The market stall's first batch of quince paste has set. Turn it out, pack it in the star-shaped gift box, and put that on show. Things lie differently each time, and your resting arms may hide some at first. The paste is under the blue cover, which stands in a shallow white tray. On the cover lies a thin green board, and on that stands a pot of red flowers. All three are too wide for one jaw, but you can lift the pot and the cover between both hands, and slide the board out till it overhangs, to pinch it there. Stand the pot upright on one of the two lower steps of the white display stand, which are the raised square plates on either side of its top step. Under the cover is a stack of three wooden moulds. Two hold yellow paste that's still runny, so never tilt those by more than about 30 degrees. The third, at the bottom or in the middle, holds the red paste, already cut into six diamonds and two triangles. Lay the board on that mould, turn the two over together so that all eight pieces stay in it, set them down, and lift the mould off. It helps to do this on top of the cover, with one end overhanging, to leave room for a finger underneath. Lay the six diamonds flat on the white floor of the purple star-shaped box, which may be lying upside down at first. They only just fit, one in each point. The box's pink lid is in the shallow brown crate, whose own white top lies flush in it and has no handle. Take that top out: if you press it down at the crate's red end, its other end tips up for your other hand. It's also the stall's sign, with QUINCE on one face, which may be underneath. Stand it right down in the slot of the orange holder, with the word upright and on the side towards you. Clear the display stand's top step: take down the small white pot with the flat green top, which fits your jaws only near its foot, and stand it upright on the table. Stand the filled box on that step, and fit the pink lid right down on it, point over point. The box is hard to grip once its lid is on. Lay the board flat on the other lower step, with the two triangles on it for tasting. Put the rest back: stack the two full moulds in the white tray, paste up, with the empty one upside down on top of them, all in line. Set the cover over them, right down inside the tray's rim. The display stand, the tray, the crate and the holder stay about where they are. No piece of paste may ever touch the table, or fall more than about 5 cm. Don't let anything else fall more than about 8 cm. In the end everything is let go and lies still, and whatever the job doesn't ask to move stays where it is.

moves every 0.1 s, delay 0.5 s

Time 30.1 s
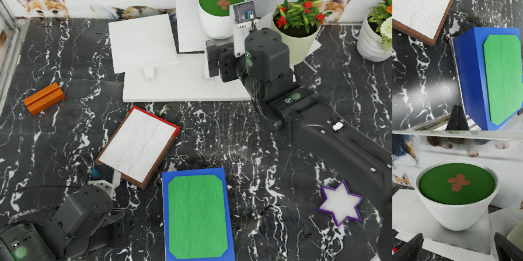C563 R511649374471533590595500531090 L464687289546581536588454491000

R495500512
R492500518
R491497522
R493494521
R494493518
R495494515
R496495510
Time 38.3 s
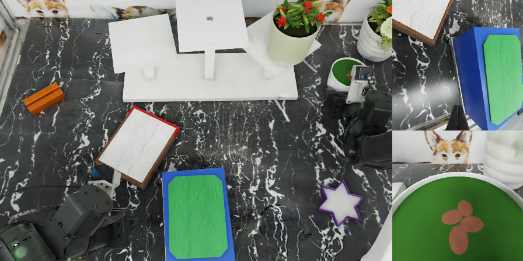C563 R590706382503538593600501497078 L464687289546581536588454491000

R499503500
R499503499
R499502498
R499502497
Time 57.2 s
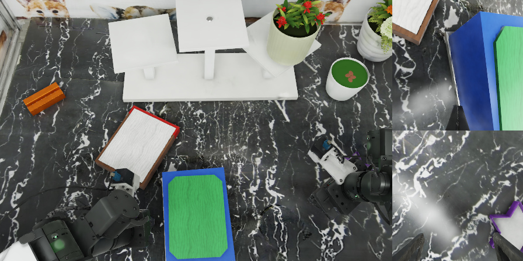C563 R562698309472592526572502569087 L471697291545582535589455492000

R459485487503474507500
R460485487503473507500
R461486486503474507500
R461487485503474507500
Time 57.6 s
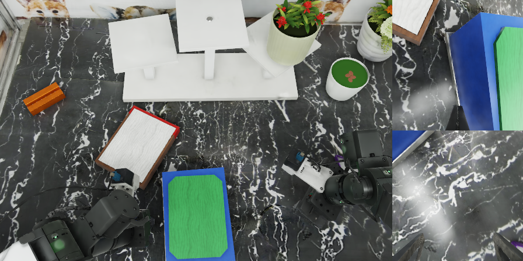C563 R551697305463591519554504584087 L471697291545582535589455492000

R462488485503475507500
R463489487502477507500
R473489492502484506500
R475491495502487506500
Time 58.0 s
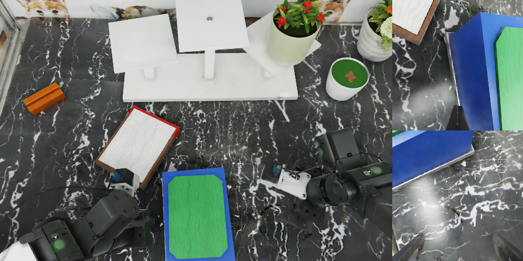C563 R540695301456589511529503596087 L471697291545582535589455492000

R477493497503489506500
R476494496502489506500
R481493499502492506500
R484494501502495505500
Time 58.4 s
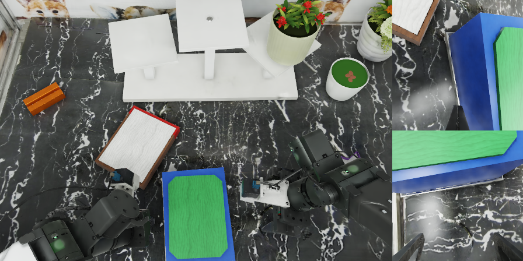C563 R529695296452588499502503600087 L471697291545582535589455492000

R485495502502497505500
R485497501501498505500
R486499501500499504500
R488501500499500503500
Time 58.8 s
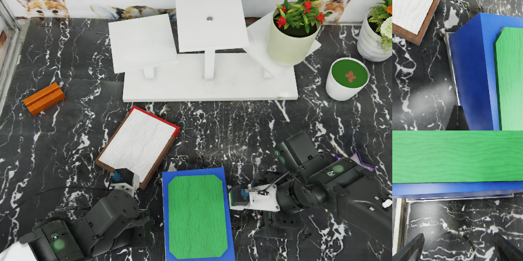C563 R525696294451587496494502600087 L471697291545582535589455492000

R489503499499500503500
R491502498
R494501498
R496499498
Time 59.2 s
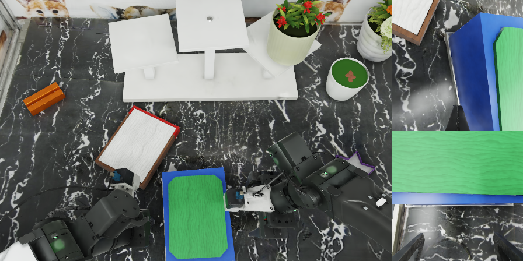C563 R522696295449586496491499600087 L471697291545582535589455492000

R497499498
R497499497
R497499497
R498499497
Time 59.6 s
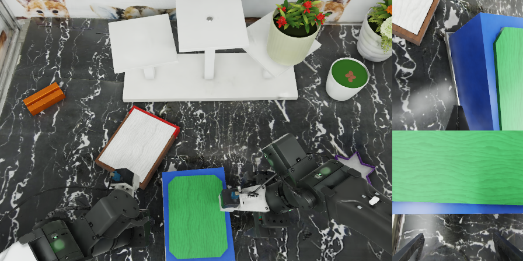C563 R519697295448586496491499600087 L471697291545582535589455492000

R498499498
R499500498
hold
hold
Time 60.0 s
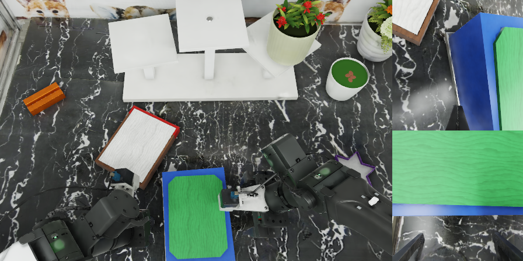C563 R519697295448585497491498600087 L471697291545582535589455492000

hold
hold
hold
R493501499 L506500501
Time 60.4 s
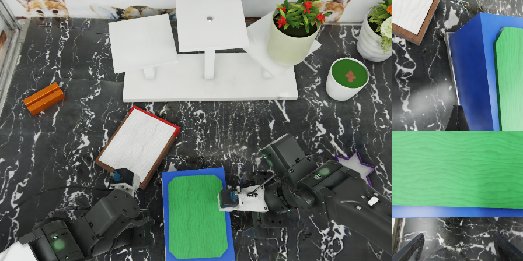C563 R519697295447585496491499600087 L471697291545582535589455492000

R487502498 L511500502
R484502498 L514499503
R485500501 L516495507
R488498505 L516490509504498497500
R490495508503502501500 L516484512505498495500
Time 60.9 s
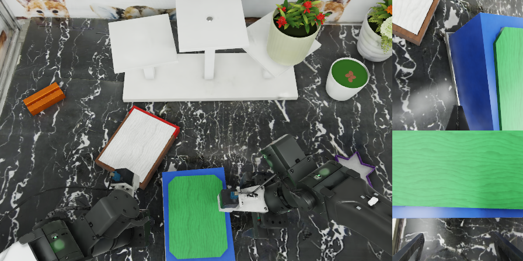C563 R518697294447585495491500600087 L471697291545582535589455492000

R490492510504501503500 L517481513506499493500
R488490510505500504500 L516481513505499493500
R487488510505499505500 L515482511505499493500
R485487510506499506500 L515483510505499493500
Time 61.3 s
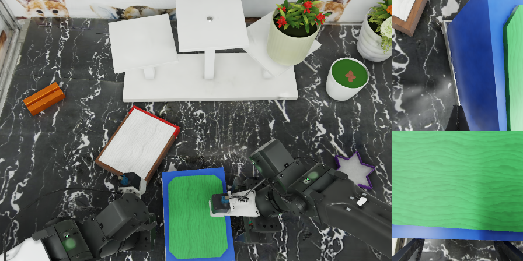C563 R514699292447584492489502599087 L473700289543585531590457492000

R484486511506498507500 L515483509504500493500
R482485511506498508500 L517482509504500492500
R480484511507497509500 L519480509505501491500
R480484511507497509500 L519480510505501491500
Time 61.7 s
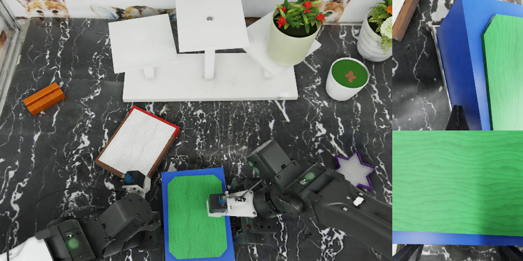C563 R513699292447585492491504599087 L476698290547582533588454490000

R481484511507497509500 L519480510505501491500
R481484511507497509500 L518480510505501491500
R481484511507497509500 L518480510505501491500
R481484511507497509500 L518480510505501492500
R481484511507497509500 L518480510505501492500
R481484511507497509500 L518480510505501491500
R481484511506497509500 L518480509505501491500
R481484511506497509500 L518480509505501491500
R481484510506497509500 L518480509505501491500
R480480510506497509500 L519477509505501490500
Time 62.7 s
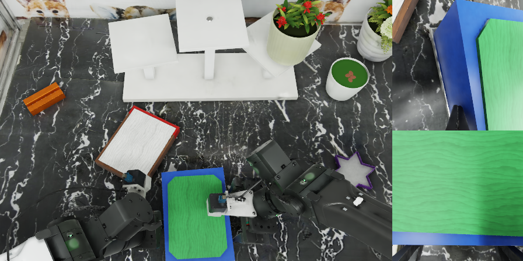C563 R513699292447585492491504600087 L477698290547582534588453491000

R480477510506497510500 L519474509505501490500
R479471509506496510500 L520468509505502490500
R479465509506496511500 L521462509505502489500
R478458508507496512500 L522455509506502488500
R478452508507496513500 L523450509506502487500
R478448507507496513500 L523446508506503486500
R479445506507496513500 L523445507506503487500
R479445505507496513500 L523444507505503486500
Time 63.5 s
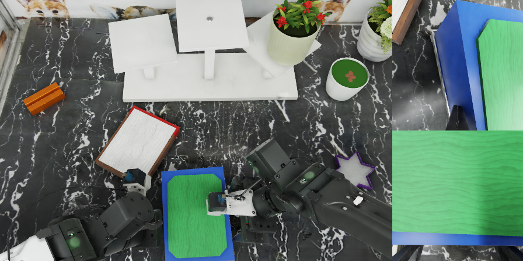C563 R513698292448585492491504600087 L476697291546582534589454491000

R479445505507496513500 L524444506505503486500
R478448506507496514500 L525446506506504485500
R477451506508495514500 L526449507506504484500
R478459506508495514500 L526457506506504484500
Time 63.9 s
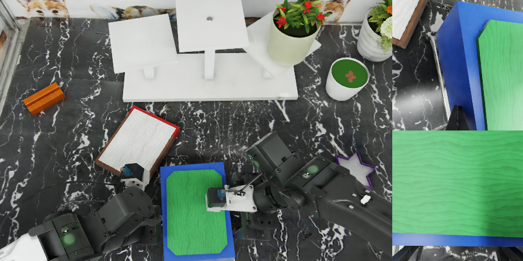C563 R513691293448585492492504600087 L476689292544583535589456492000

R478464506508495514500 L527463506506504484500
R478468506508496514500 L527467506506504484500
R478469506508496514500 L527467506506504484500
R478470506508496514500 L527467506506504484500
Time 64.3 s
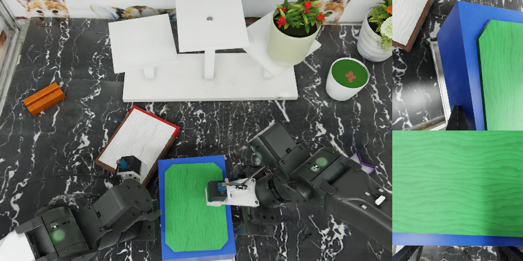C563 R513684293448585493492503600087 L476682292543583536590456492000

R478470506508495514500 L527467506506504484500
R478470506508495514500 L527467506506505484500
R478470506508495514500 L527467506506504484500
R481470508508496514500 L530467509506506484500
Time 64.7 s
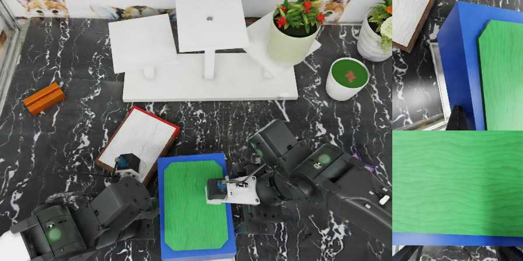C563 R513682293448585493492504600087 L476681292543583536590456493000

R484470510508496514500 L533467512506507484500
R490471514508498514500 L539466518507509484500
R495471517508498513500 L544467522507511484500
R503473522507500513500 L552467529507514484500
R510476525506501512500 L557468533507517484500
R514477528505502512500 L560469536507518485500
R515478528505502511500 L561471536507519485500
R504478520505499511500 L551472524506517485500
R504479520505498511500 L550473523505517486500
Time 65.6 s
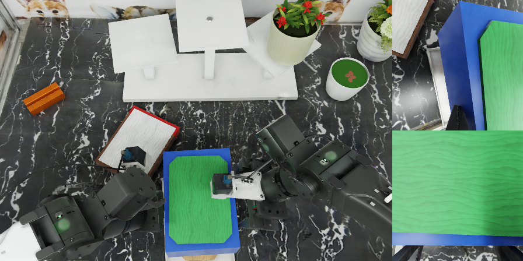C563 R517682297448585496495502600087 L480680297544583535590457491000

R506481521504499510500 L552473524505518486500
R503482518503499510500 L549472521505516486500
R504484520504500510500 L550476521504516486500
R506485521504500511500 L551479521504517486500
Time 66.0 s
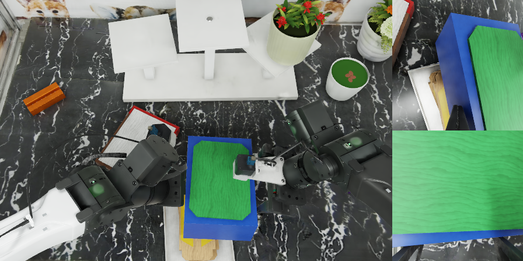C563 R526681304447585502504501600087 L489680307546583532589456484000

R502485517504499511500 L547478517503516486500
R502487519504500511500 L548482517503516487500
R503489520505500511500 L549485516503517487500
R507494525505501511500 L554490521502518488500
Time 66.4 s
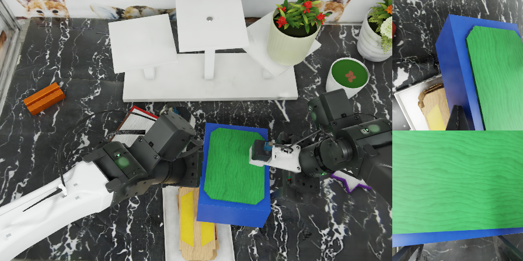C563 R533681310448585505510500600087 L496680315548583529587457478000

R507497528506501511500 L554495522502518488500
R506500529506501511500 L552499520502518488500
R505501528506500511500 L552500518502518488500
R505503528506501511500 L552501516501518487500
